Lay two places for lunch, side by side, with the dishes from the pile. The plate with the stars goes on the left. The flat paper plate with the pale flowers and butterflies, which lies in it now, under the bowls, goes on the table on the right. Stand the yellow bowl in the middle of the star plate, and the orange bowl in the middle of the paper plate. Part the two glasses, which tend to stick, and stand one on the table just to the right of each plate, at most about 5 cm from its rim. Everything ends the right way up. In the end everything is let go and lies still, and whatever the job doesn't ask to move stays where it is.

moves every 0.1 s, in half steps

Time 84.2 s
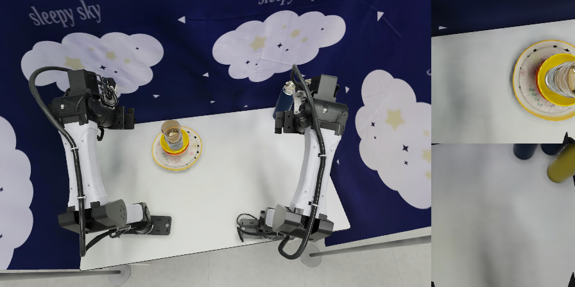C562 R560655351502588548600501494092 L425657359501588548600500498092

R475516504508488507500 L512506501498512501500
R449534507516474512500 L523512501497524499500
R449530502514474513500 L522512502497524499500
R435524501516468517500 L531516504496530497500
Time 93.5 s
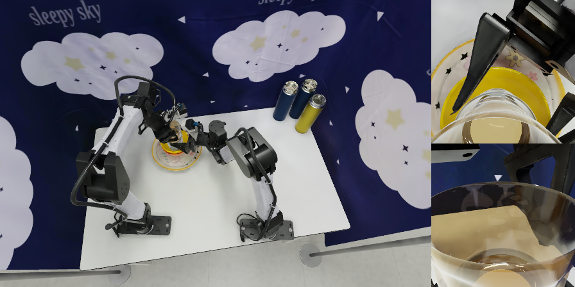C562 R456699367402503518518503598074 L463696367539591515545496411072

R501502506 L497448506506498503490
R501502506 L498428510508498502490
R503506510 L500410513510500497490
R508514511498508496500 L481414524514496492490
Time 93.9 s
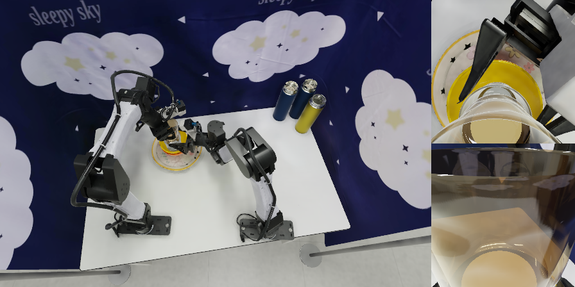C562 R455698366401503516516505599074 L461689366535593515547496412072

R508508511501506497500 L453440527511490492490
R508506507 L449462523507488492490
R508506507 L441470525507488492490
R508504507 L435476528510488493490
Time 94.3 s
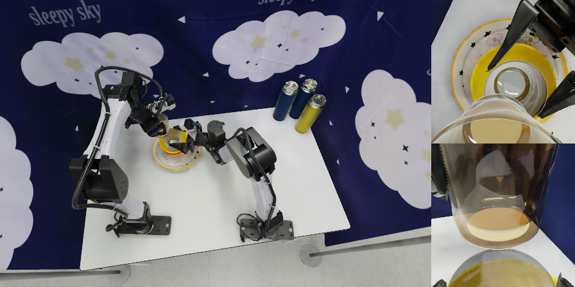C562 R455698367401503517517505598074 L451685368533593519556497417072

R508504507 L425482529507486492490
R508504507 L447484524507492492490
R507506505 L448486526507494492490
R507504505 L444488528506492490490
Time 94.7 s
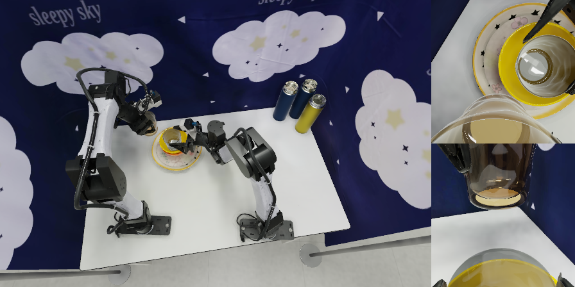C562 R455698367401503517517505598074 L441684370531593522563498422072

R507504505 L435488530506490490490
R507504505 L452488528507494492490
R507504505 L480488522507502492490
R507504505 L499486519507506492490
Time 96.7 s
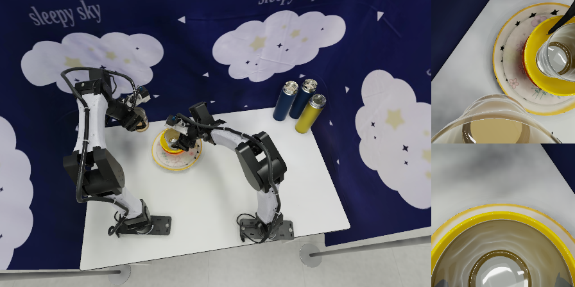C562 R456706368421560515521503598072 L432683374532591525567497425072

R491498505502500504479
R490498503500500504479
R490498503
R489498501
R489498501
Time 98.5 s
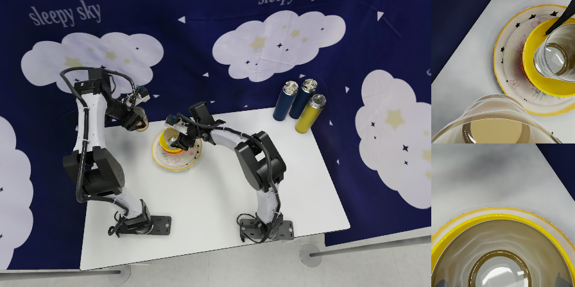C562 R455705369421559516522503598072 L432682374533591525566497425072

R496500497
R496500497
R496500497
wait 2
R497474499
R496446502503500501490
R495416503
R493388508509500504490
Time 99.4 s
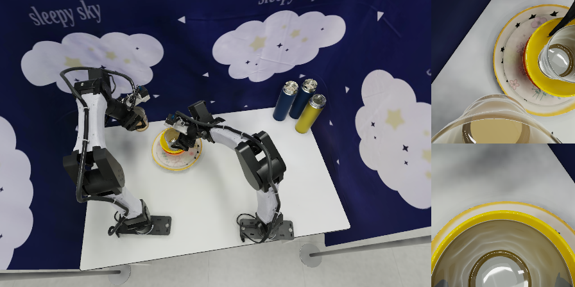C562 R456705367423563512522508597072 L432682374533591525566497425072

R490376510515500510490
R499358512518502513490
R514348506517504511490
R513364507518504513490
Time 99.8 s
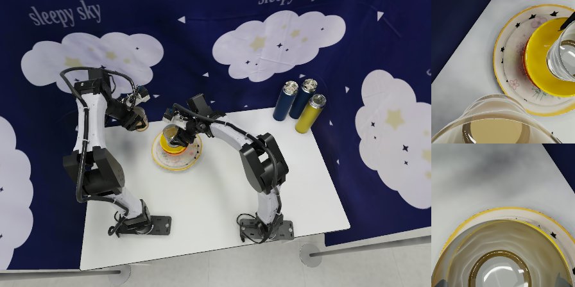C562 R456696367424564512523509597072 L432682374533591525566497425072

R535390511521510514490 L504500500
R564424504516516509490 L506502499
R590450499510522506490 L510502497
R573460502509518504490 L510502497
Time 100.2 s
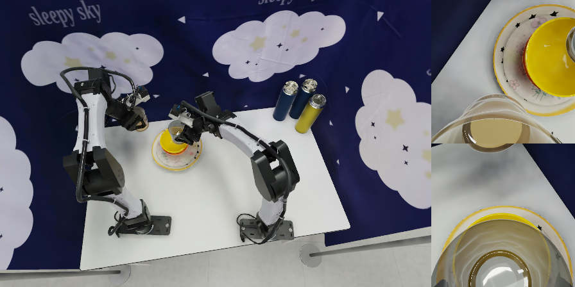C562 R464690367424562519529507595072 L432682374533591525566497425072

R571462501510518506490 L530504493
R576462498512520505490 L549506490
R595462495509524504490 L567510485
R571456501512518505490 L552508479
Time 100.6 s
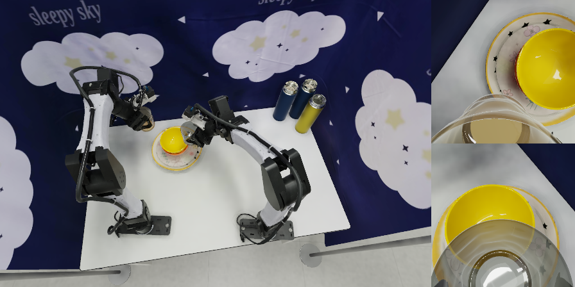C562 R476691366426562526538507592072 L439684375535591525565496424072

R571456501513518507490 L556500477
R578464497512518505490 L565498477500496504490
R594470493509522504490 L583500474
R568464495511516503490 L559502475499494503490
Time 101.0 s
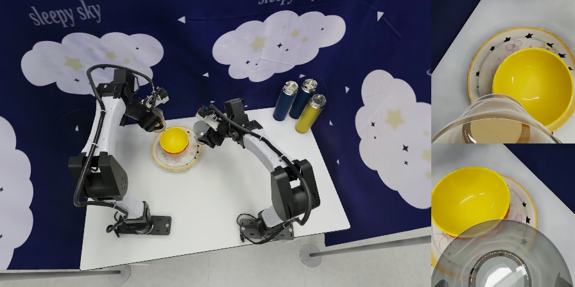C562 R488691367429562534548506587072 L450684373535590524563496423072

R566466492511516503490 L554502478499492503490
R576472489511516503490 L560504477500492504490
R594478488508520502490 L576504477500492504490
R567474489508514502490 L556502477500492504490
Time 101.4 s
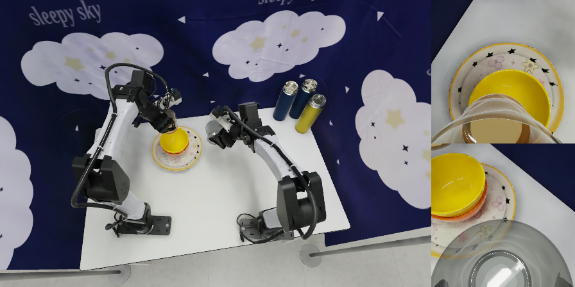C562 R500691367434562542558506581072 L461684372535591524563496422072

R563474487510512502490 L552502479500490504490
R571476485511512503490 L558502480500490504490
R588480482510516502490 L573502479501492506490
R560476486510510502490 L551502482500492504490
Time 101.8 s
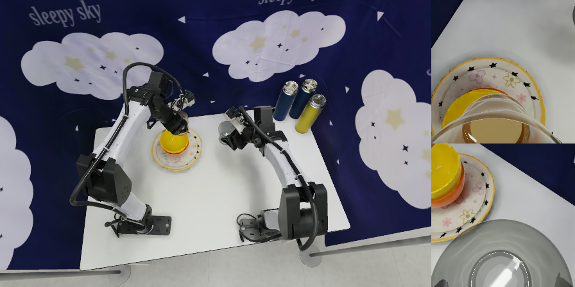C562 R512691366439562549566507575072 L473684369535591523563495423072

R556478486510508502490 L549500490502490504490
R565478486511510503490 L557496497505490504490
R584482482510516502490 L575494501506492503490
R558478485512510501490 L560496502506492503490
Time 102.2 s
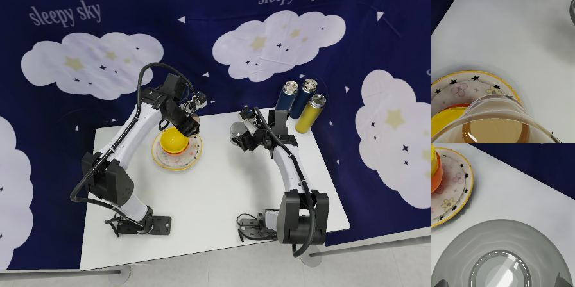C562 R522691365443562554572507569072 L482684368535591523563495423072

R556478486512508501490 L556498504506490503490
R564480484512510501490 L562498501505490504490
R582484483511516499490 L580498500505492504490
R553482485511508499490 L556498502506492503490
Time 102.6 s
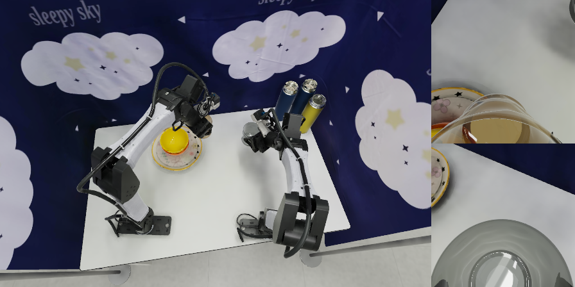C562 R535692365450562560580507560072 L495684366535591522563495423072

R553480485511508499490 L539516504505490504490
R562482485511510499490 L529530503503490505490
R579482487511514499490 L532546501502490508490
R552482488511508499490 L524544494499494507490
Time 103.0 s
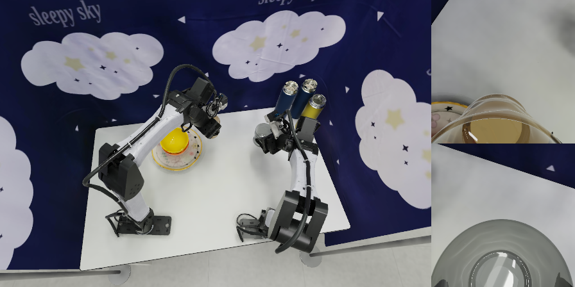C562 R547692364456562565585506551072 L501687367535590525565496424072

R553478492512506498490 L509564491498494510490
R561478495512508498490 L498580492498494510490
R580476496511514499490 L496594488498494510490
R559472500512508496490 L494576485498496510490
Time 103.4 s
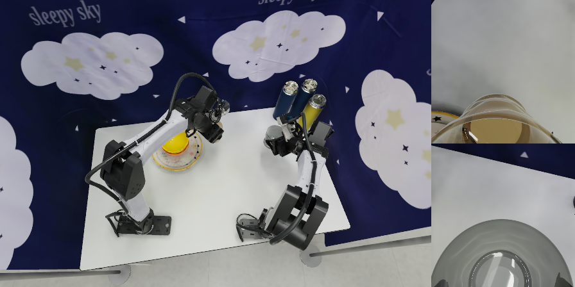C562 R558694362462562568590508543072 L503696368535590525566495425072

R561466504513508495490 L492580486498496510490
R570462503515510494490 L492586489500496509490
R587466501515516494490 L489600488498496510490
R562466501513510495490 L487582484497496511490
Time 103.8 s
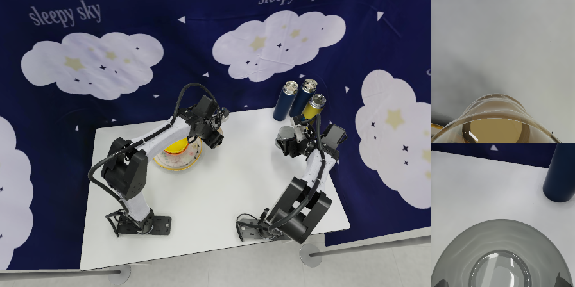C562 R570695362469562572594507534072 L503707367535590525566495425072

R555482500512508493490 L491584487498496510490
R556496502512508493490 L495586496504496507490
R556502502512508493490 L494584494502498508490
R537526496508504498490 L487566484497498511490
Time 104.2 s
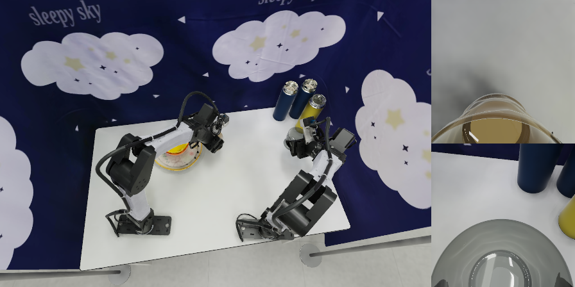C562 R578697362474561575596505528072 L504717369536590526566496425072

R519544492506502499490 L489540483498498510490
R509558486 L492520489504498507490
R501540486 L492516489504498507490
R500528491505498502490 L491518487502498508490
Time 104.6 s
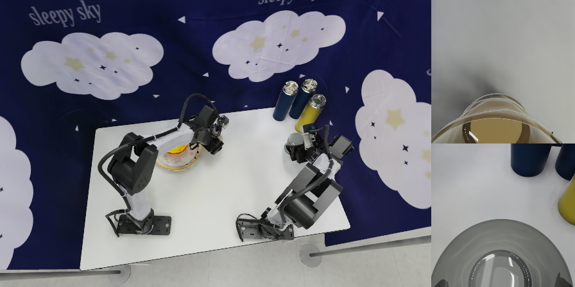C562 R581708362476562575596506526072 L503720368535590525566495425072

R501520497510498497490 L491516487502498508490
R500524496508498498490 L491514487502498508490
R496524493 L491514487502498508490
R496516493 L491516487502498508490
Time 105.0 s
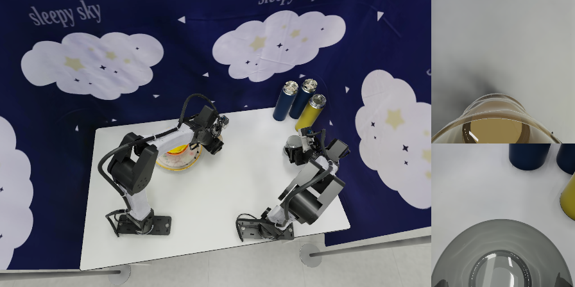C562 R581713362477561576596504526072 L503720368535590525566495425072

R499508494504498500490 L491514487502498508490
R499506494506498499490 L491514487502498508490
R500506496506498499490 L491514487502498508490
R499508494506498499490 L492514489502498508490
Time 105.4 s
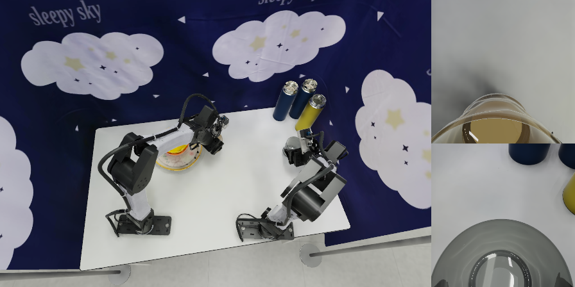C562 R582716362477561576596504526072 L503720368535590525566495425072

R499506494504498500490 L492514489502498508490
R499498494506498499490 L493512490501498506490
R500492496506498499490 L492510493503496505490
R499490494506498499490 L494510492
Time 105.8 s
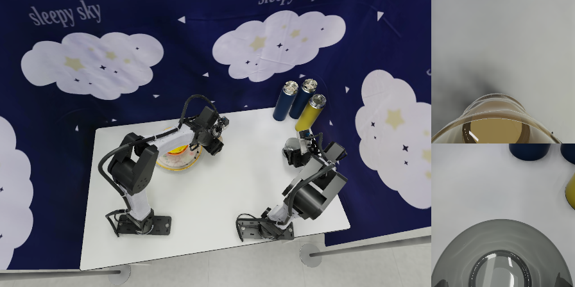C562 R581718362477561576596504526072 L503720367534591525566496425072

R499490494506498499490 L494510492
R499490494506498499490 L494508492
R499490494506498499490 L494506494
R499490494504498500490 L494506492
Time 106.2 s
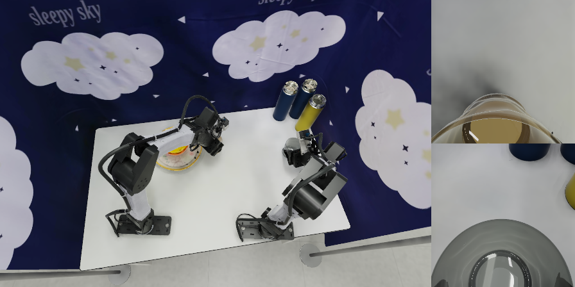C562 R581718362477561576596504526072 L503721367534591525566496425072

R499490494 L494506494
R499488494506498499490 L494506494
R499488494506498499490 L494506494
R499490494504498500490 L494504494
R499490494504498500490 L494506494
R499488494506498499490 L497502495
R499488494506498499490 L497500495
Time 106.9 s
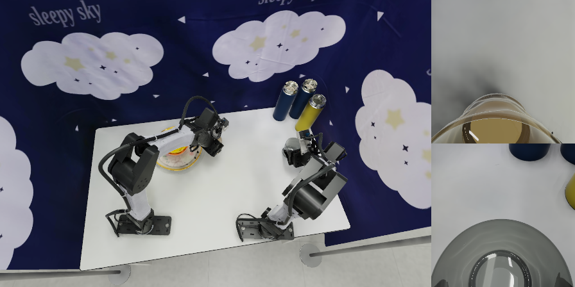C562 R581718362477561576596504526072 L503722367533591525566497425072

R499488494504498500490 L498500496
R499490494504498500490 L496500497
R499488494506498499490 L496500497
R499488494506498499490 L498500496
R499490494504498500490 L498500496
R499490494504498500490 L496500497
R499488494506498499490 L496500497
R499488494506498499490 L498500496
R499490494504498500490 L498500496
R499488494504498500490 L496500497
R499488494506498499490 L496500497
R499496489507498501490 L496506497
R500502484505498502490 L498512496
R500502484 L495512496
R500502487 L494510494
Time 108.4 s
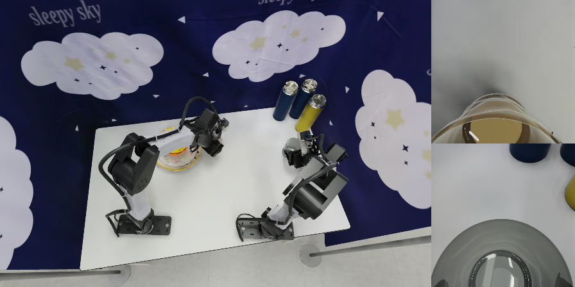C562 R582718362476559577596504527072 L503722367533591526566497425072

R498502492502500499520 L495508496499500503521
R496502497501500497520 L498506496499500503521
R496502497500500500516 L496506497501500502517
R498502492 L496506497
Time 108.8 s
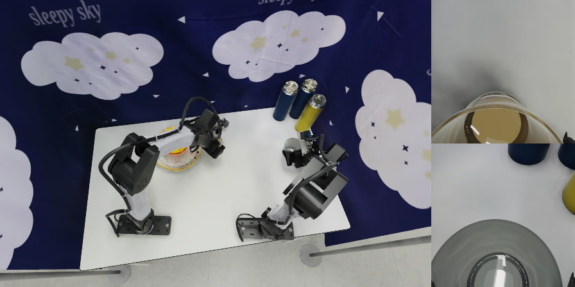C562 R582718362476558578596503527091 L503722367533591526566497425091

R505470493501500497500 L499472503503498501500
R512434496506502494500 L501438506504498500500
R516394500509502491500 L505400509506500499500
R520364507513500486500 L510366515512500493500
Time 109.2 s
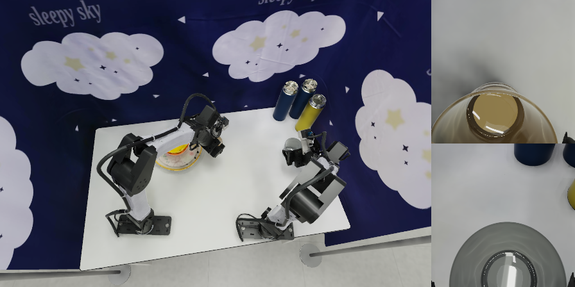C562 R581711361474560576596507527091 L502716366531592523567496426092

R506364508513498486500 L506356515512498493500
R493374508510494485500 L501360511511498494500
R464410510509486484479 L473396505506492494460
R438440515507480480479 L449426502502486492460
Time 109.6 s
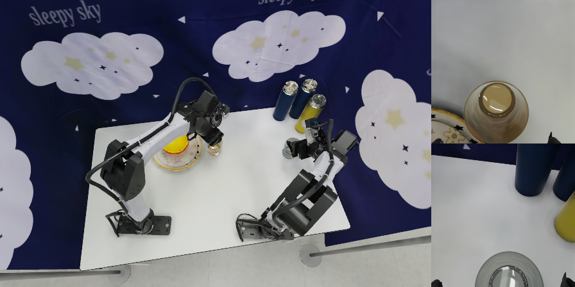C562 R578696363473559576595503531076 L501698366532591525567497426061

R422466512502476478490 L430444497497482490476
R421476508500478479500 L419456493494480489494
R423482505499478478500 L418468483492480489500
R422486503498480479500 L416480475487482489500
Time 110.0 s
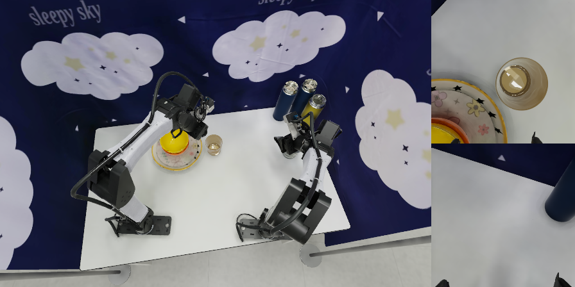C562 R563693366466561572589495546071 L488690367533590527575492434047

R446492497498486483500 L437492475488486490500
R448490501499488482500 L438492477488488490500
R442484506499486482500 L431488473487486489500
R426476510503480480500 L418482474487484489500
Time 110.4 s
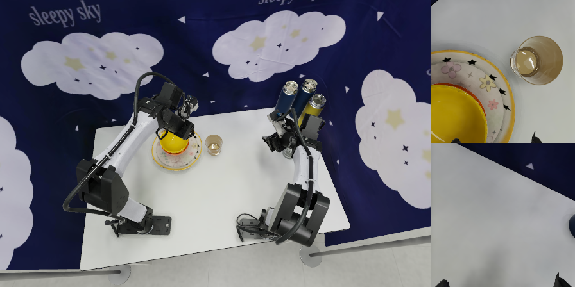C562 R550694367462565566582491557071 L476688365534590525581485443047

R452474508505488484500 L441484479493490490500
R456472512505488484500 L447482481494492489500
R447472515504486482500 L439482480492490489500
R430474517501482481500 L423474480492486489500
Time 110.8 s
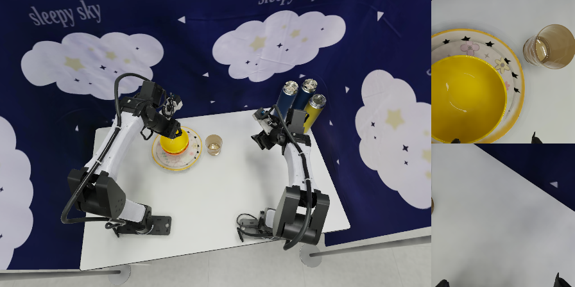C562 R539692369458567561574486566071 L465685363536590523585478453047

R453482514500488484500 L445474486499492489500
R456486512500490484500 L453472493501494488500
R448484514502488483500 L452470491501494488500
R430480517501482481500 L440470494501492488500
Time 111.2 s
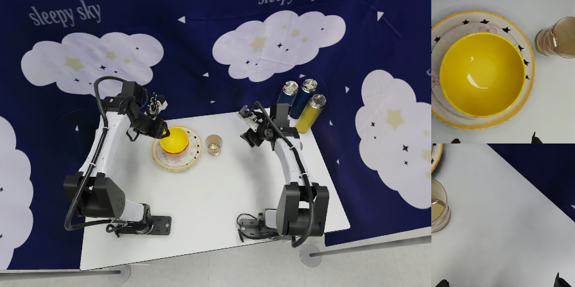C562 R527692371456571555565482574071 L454683362538590522588473461047

R456482515501488486500 L461472498504496491500
R457482516503488485500 L481506508503500494500
R448480517504486482500 L497540511502504495500
R428478518503480480500 L496572514497502495500
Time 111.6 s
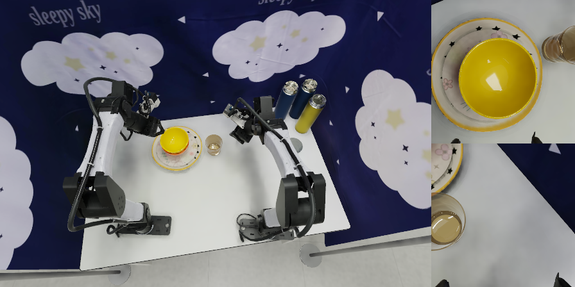C562 R516692373455575549555480581071 L450684365539588526588472462047

R453480514505486484500 L496570500491500496500
R457480516507486483500 L496546493489500497500
R448478517507482483500 L498524492494502497500
R433476520506478481500 L499516494495502496500
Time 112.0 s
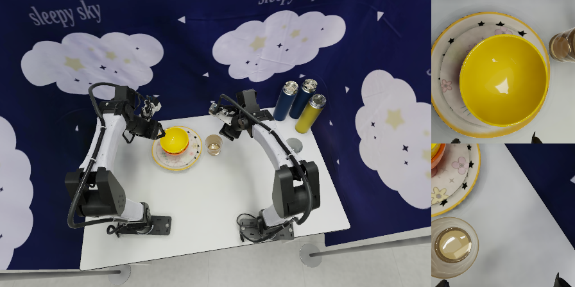C562 R505691375455578543545478586071 L450689365540588525588471463047

R451480515506482486500 L499516494494502497500
R463484515508486485500 L499516494494500497500
R469486514507488487500 L499516494494500497500
R468486513507488487500 L499516494494500497500
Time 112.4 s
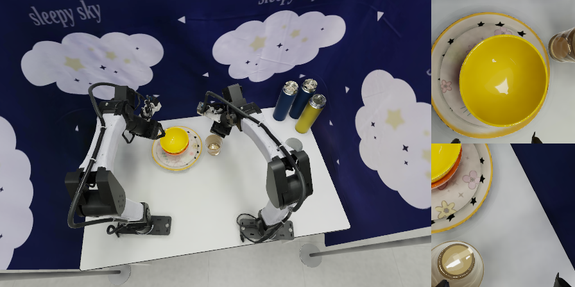C562 R497691376456580540537476590071 L450689365540588525588471462047

R475486509505490488500 L499516494494500497500
R480484509506492490500 L499516494494500497500
R485484510507492492500 L499516494494500497500
R489484508507494492500 L499514494
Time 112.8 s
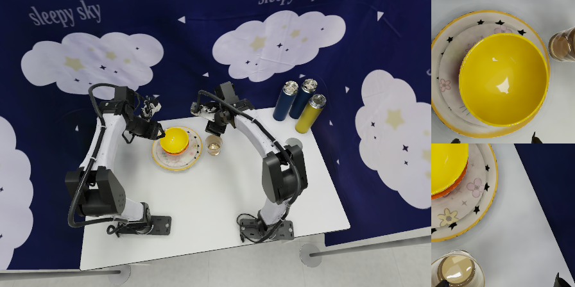C562 R492692378456582537532475592071 L450691365541588524588469463047

R489486506505494493500 L500510496
R488484507505494493500 L500504496
R488484507505494493500 L501504497
R494484506505494493500
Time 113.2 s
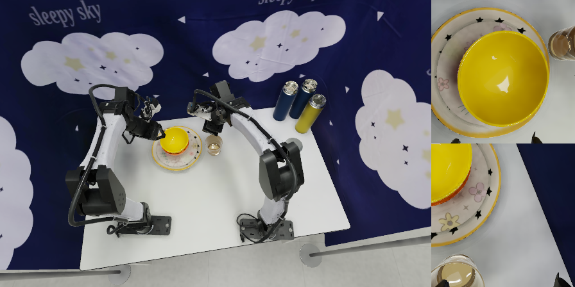C562 R489692378457583535529476593071 L450691364541588523588469463047

R500484504506496494500
R505484504507498496500
R504484503507498496500
R504484503507498496500
R504484503507498496500
R504484503507498496500
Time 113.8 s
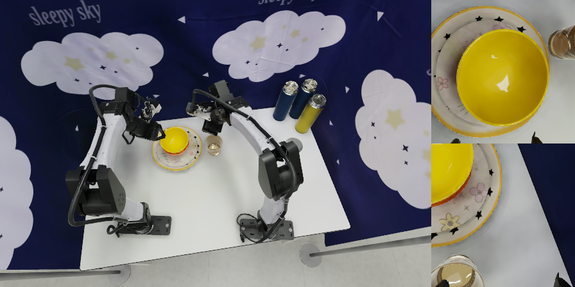C562 R489693378457583535528475593071 L450691364541588522588468463047

R504484503507498496500
R504484503505498497500
R504484503
R503484501
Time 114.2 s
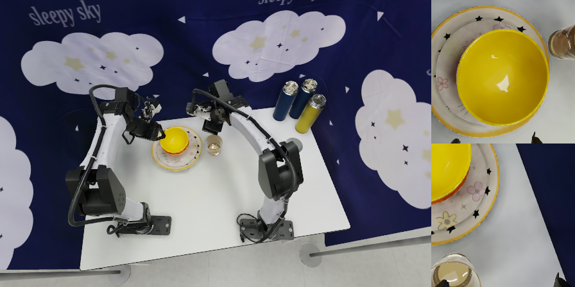C562 R489692379458583536527473593071 L450691364541588522587468463047

R502488499
R502488499
R502488499
R502488499
R502488499
